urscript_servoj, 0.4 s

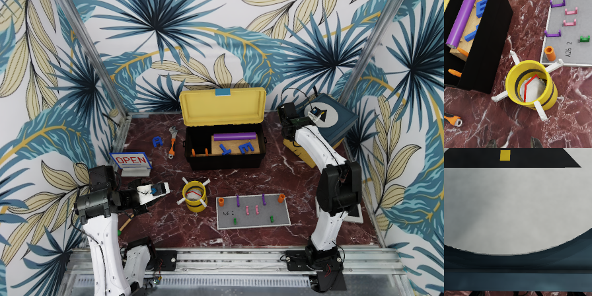R joints 12 107 93 -50 41 53, 452 -314 183, 45 -56 -70, -77 -64 2, 60. L joints 18 46 63 -85 47 91, 162 228 264, 46 -61 -65, -89 -27 -38, 24. Camera -146 11 974, 56 2 -83, 0 -100 -2
servoj([0.2141, 1.8690, 1.6211, -0.8676, 0.7139, 0.9236]) # right
rq_move(92) # right
servoj([0.3196, 0.8074, 1.1032, -1.4783, 0.8180, 1.5935]) # left
rq_move(190) # left

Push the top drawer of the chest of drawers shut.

servoj([0.2129, 1.8644, 1.6178, -0.8468, 0.7340, 0.9218]) # right
rq_move(90) # right
